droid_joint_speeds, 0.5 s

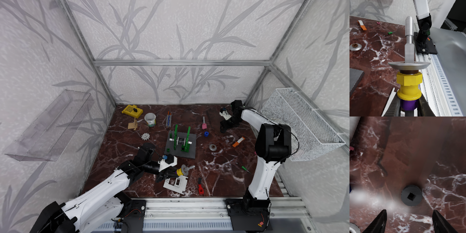R joints -2 121 93 -48 -6 -21, 460 -306 61, 25 9 -96, 33 -94 0, 63. L joints -33 59 26 -8 57 24, 126 50 159, -13 -92 -37, -98 5 20, 22. Camera -51 61 800, 64 -1 -77, -1 -100 0

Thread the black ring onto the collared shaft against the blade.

[0.00, 0.00, -0.01, 0.01, 0.00, 0.00, 0.34, -0.01, 0.00, 0.00, 0.01, 0.00, -0.01, 0.88]
